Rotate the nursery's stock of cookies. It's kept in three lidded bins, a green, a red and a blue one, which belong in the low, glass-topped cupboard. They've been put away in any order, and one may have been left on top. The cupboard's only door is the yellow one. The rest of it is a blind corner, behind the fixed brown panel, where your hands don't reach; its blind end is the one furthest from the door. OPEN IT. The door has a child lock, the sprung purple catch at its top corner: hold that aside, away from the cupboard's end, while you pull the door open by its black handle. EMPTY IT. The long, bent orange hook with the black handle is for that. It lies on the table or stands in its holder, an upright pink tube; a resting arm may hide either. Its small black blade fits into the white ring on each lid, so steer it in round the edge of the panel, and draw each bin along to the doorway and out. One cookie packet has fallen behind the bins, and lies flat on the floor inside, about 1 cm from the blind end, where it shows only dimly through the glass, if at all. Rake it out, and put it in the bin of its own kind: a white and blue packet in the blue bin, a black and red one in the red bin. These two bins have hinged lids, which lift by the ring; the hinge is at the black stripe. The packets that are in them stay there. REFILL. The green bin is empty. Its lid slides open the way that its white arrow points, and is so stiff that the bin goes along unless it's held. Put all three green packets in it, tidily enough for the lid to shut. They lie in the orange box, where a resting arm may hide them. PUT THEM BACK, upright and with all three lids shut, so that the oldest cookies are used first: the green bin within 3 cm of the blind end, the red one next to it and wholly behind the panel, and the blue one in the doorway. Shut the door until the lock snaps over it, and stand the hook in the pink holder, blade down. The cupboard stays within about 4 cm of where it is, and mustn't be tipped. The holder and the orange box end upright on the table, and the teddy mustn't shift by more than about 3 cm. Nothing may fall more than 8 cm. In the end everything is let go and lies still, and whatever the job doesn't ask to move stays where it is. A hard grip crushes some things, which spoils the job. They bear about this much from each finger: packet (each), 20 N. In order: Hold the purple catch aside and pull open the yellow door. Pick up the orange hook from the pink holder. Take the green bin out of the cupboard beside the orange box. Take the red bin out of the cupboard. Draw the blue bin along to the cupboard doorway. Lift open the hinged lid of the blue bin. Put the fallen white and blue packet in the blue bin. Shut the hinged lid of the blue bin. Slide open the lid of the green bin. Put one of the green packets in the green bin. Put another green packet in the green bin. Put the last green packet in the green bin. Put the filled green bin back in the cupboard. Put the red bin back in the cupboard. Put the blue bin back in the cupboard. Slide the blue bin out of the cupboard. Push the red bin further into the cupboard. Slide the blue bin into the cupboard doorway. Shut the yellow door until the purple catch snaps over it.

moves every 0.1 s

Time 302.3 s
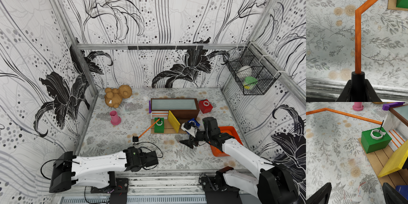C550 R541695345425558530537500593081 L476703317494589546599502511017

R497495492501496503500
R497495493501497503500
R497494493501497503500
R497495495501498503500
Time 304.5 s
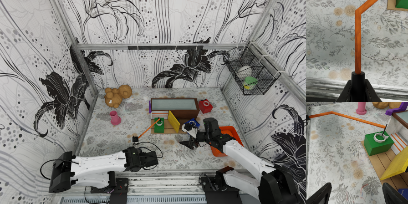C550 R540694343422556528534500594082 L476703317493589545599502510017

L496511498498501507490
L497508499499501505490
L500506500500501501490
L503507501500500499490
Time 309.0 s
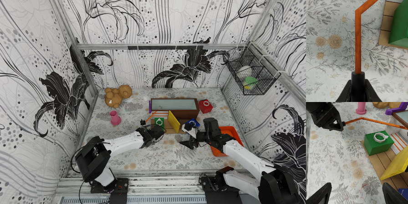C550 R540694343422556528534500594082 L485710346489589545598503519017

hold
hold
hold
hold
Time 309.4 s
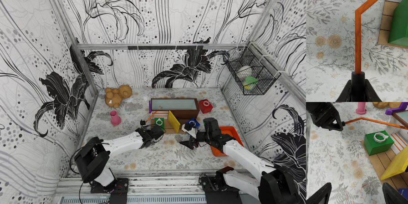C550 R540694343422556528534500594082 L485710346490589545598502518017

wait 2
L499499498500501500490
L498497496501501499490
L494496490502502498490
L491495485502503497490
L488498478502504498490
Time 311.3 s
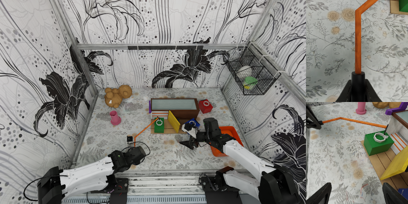C550 R540694343422556528534500594082 L470714324510585552599488501017

L498504494501502499490
L497505495
L495506494501502499490
L494505494
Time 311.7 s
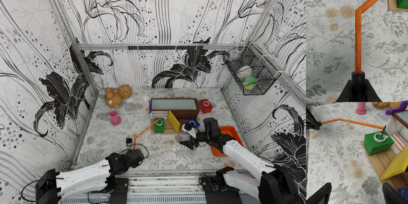C550 R540694343422556528534500594082 L469715322513584553599486498017

L494504494501501499490
L496502496
L496502499
L496502500
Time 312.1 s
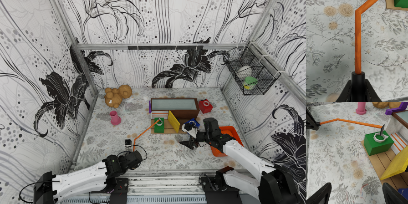C550 R540694343422556528534500594082 L469715321516583553599484495017

L497502500
L497502500
L497502500
L497502500
L498501500
L498501500
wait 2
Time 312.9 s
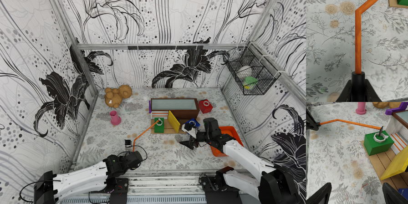C550 R540694343422556528534500594082 L468716321515584553599485496017

hold
hold
hold
hold
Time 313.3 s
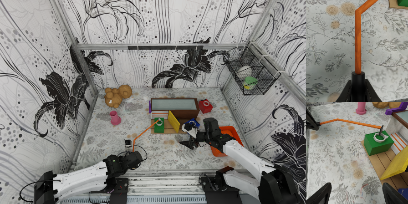C550 R540694343422556528534500594082 L468716321514583553599485497017

L501500501
L502500501499500502490
L502501501498500504490
L502502501497500506490
L505497502499500503490
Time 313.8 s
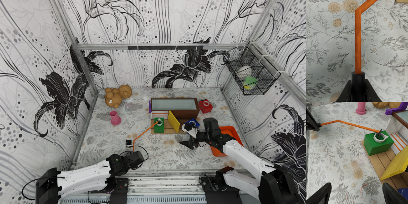C550 R540694343422556528534500594082 L467717321509585552600491497017

L505496501
L503497499
L503497499
L503497499
L503497499
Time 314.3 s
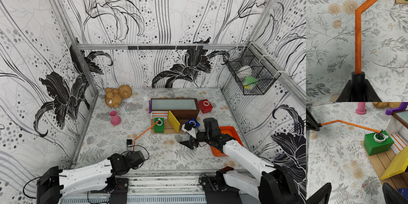C550 R540694343422556528534500594082 L468717322508585552600492498017

L503497499
L503498499
L503499499
L502499499
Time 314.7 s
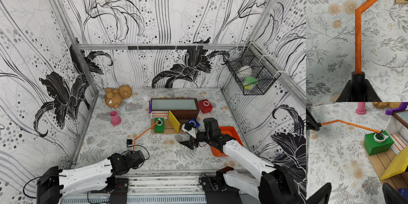C550 R540694343422556528534500594082 L468717321508585551600492497017

L502499500
hold
hold
hold
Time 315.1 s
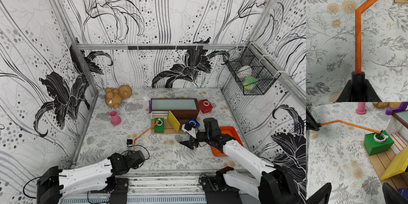C550 R540694343422556528534500594082 L468717321509586551600492497017

hold
L502499501
L503498501
L505496503499500501490
L507495505
L509494508498498503490
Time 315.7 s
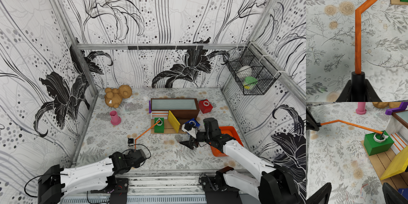C550 R540694343422556528534500594082 L470715322509586550600492497017

L509494510499497504490
L510493513499496504490
L510493515499496503490
L510493517499495503490
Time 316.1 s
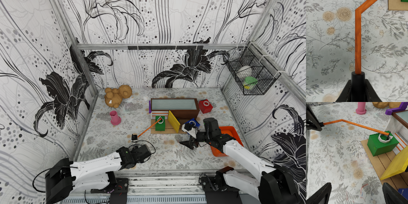C550 R540694343422556528534500594082 L474713326503588548600496501017

L510494518499495503490
L511494519499495503490
L511495520499495503490
L511496521500495503490
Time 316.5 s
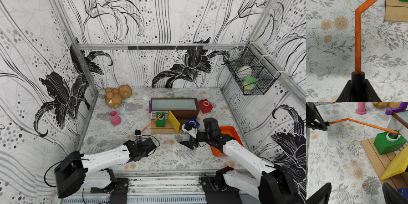C550 R540694343422556528534500594082 L479711332498589546600499507017

L511497521500495503490
L510497521500495502490
L510498522500495502490
L510498522500495502490
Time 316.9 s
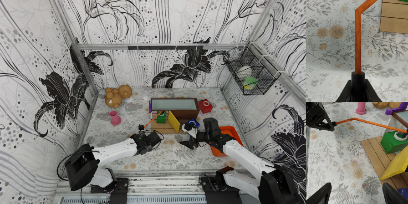C550 R540694343422556528534500594082 L483709339494589545599500511017

L510499522500495502490
L508500521500495501490
L506501520500496501490
L503501517501496501490
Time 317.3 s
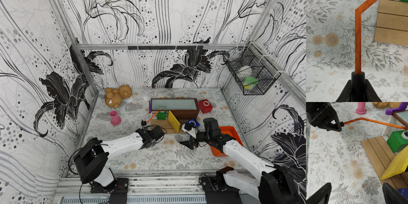C550 R540694343422556528534500594082 L487709344492589545599501515017

L503501516501496501490
L502501512501497501490
L500501510501497501490
L498502507
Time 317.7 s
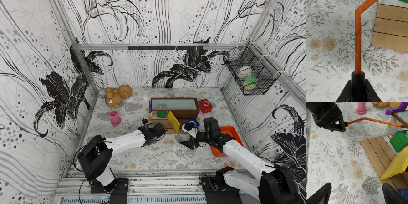C550 R540694343422556528534500594082 L488709348492589545598501517017

L497502505
L497502505
L497502505
L496502504
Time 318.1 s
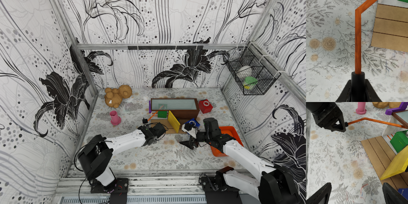C550 R540694343422556528534500594082 L489709348491589544599501517017

L495502503
L494501499
L492501497501499501490
L492502497
L491502494
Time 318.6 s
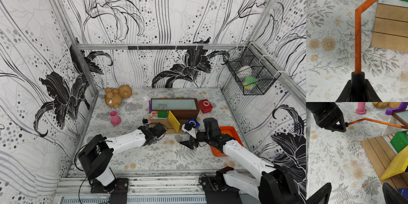C550 R540694343422556528534500594082 L488709348491589544599501517017

L489501492
L488501491501500501490
L489500492
L492500494
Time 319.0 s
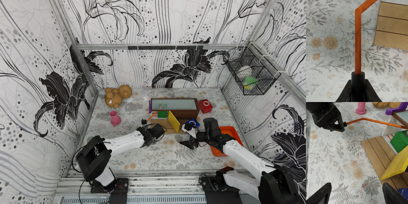C550 R540694343422556528534500594082 L487709347492589545599501517017

L494500495
L494500496
L494500496
L494500496
L495500496
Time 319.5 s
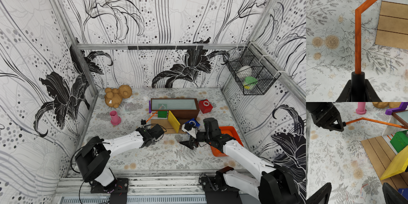C550 R540694343422556528534500594082 L486710346491589545599501517017

L497500497
L498500499
hold
hold
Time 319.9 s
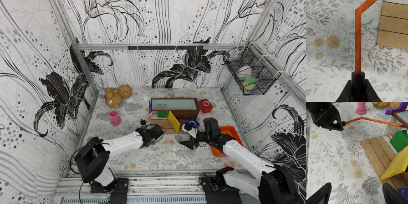C550 R540694343422556528534500594082 L485709346491589545598501517017

hold
L500500498
L501500498
L504501497499500500490
L506501497498501499490
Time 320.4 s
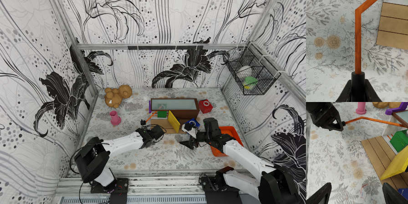C550 R540694343422556528534500594082 L486709346491588546598501518017

L503501499498504499490
L500501502498506499490
L497501503498507499490
L496501504498508499490
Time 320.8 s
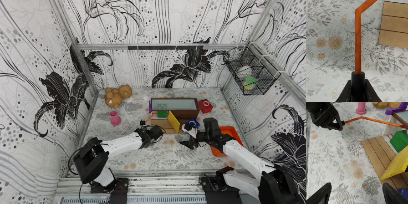C550 R540694343422556528534500594082 L484709346490588546599503515017

L497500505498509498490
L497501505498509498490
L497501505498508498490
L497501505498508498490
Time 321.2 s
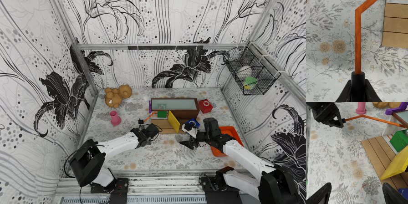C550 R540694343422556528534500594082 L480709348492588546599503510017

L499502504498506497490
L500502502498505497490
L504502501498503497490
L507501501498502497490
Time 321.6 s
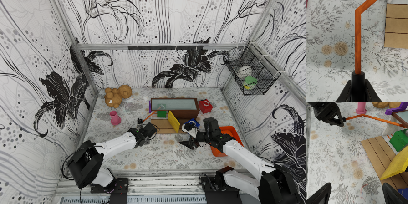C550 R540694343422556528534500594082 L479709348493588547600503509017

L513501503498503497490
L518501505498504497490
L519501508498508497490
L518500510498511497490
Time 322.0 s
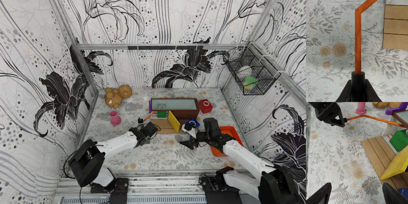C550 R540694343422556528534500594082 L480709349494588547600503507017

L516500511498513497490
L515500512498515497490
L516500513498516497490
L518500513498516497490
